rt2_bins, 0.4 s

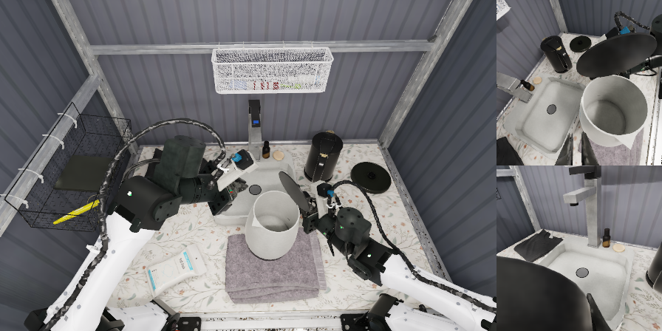R 292 -94 232, 84 50 -18, 49 -86 -10, 15. L 233 75 390, 44 -71 -55, -89 -41 -19, 9. Camera -124 64 888, 64 -1 -77, -2 -100 -1

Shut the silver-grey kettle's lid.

0 126 127 92 124 132 127 255 104 97 128 126 152 142 255
